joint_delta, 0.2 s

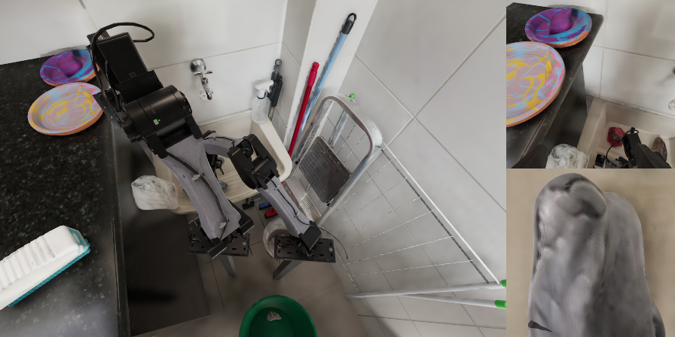R joints 51 143 111 -64 -23 -58, 223 241 182, -39 17 -91, 89 33 -32, 50. L joints 42 73 130 -85 0 -1, 183 314 707, 65 59 -49, 67 -74 0, 69. Camera -182 39 1055, 51 1 -86, 6 -100 2

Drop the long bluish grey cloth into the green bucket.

R482392507403510493496 L500500500500500500501
